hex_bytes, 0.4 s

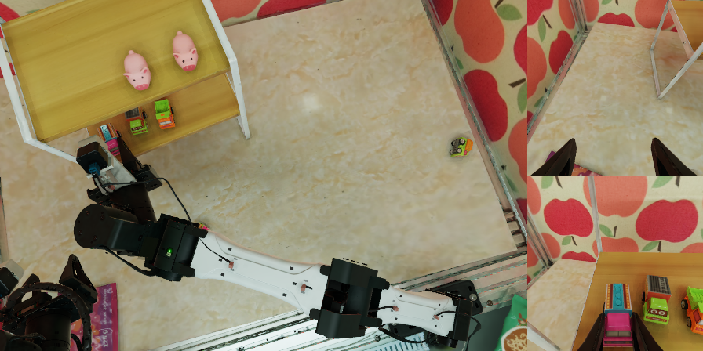R -258 564 153, -42 23 88, 91 2 42, 26. L -353 587 -56, -36 57 74, 90 0 44, 70. Camera 769, 0 98 19, 100 0 0

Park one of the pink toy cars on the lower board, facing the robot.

7ED7FF830804806810C5880080080080080080042E
